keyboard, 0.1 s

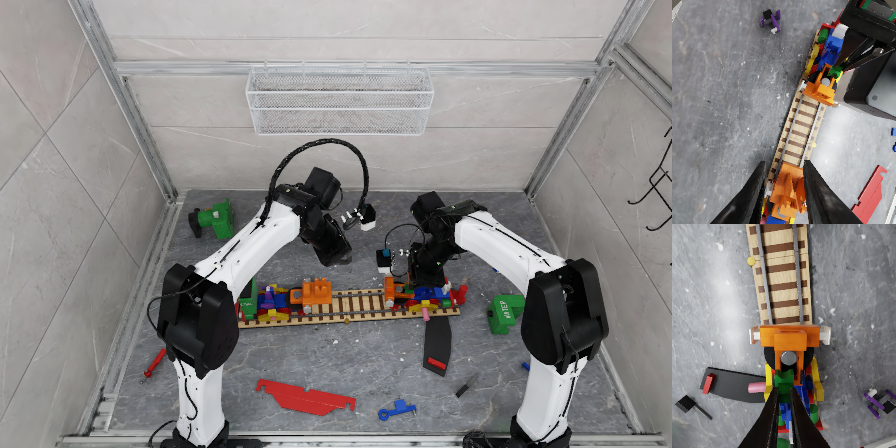R 186 773 462, -24 97 -1, 3 2 100, 12. L 21 703 497, 45 88 17, 39 -2 -92, 36. Camera 888, 1 77 64, 100 -1 0

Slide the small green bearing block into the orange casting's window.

R> x12 L> x1
